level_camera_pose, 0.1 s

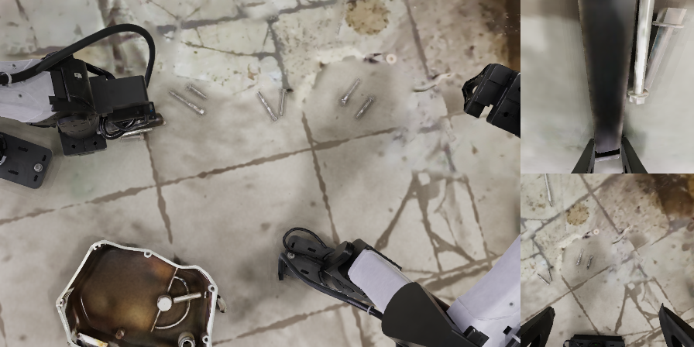R 424 563 163, 12 90 42, 94 2 -33, 92. L -144 860 159, -7 100 -1, 22 1 -98, 22. Camera 874, 18 98 11, 98 -18 0
R606641291512590542594502467092 L464715290493600499522501402022

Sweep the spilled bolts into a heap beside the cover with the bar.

L465715282490600499514500401000
